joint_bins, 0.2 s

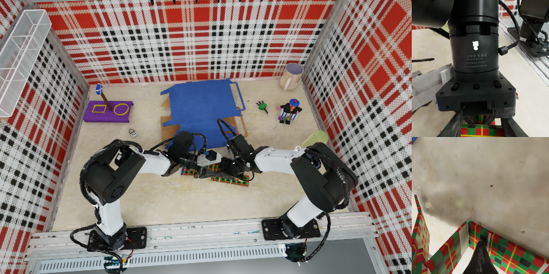R joints 34 94 38 -11 -25 48, 221 -72 16, 7 55 -83, -14 -82 -55, 0. L joints -41 111 47 27 54 33, 220 -68 76, -18 -91 -36, -98 20 -1, 45. Camera -111 3 874, 51 -3 -86, -6 -100 0

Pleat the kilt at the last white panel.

128 127 127 129 129 128 0 130 132 128 137 136 127 80
